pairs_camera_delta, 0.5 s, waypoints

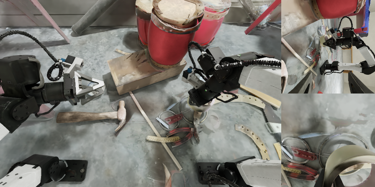R 220 36 521, -13 44 89, 89 -35 30, 14. L -129 -17 389, 93 -12 35, 29 -34 -89, 61. Camera 562, -1 -45 -89

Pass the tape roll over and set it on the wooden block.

R: position x=-34 y=+7 z=-26 rotation rx=-3.0 ry=-15.6 rz=+17.4 grip=-8 | L: grip=-1
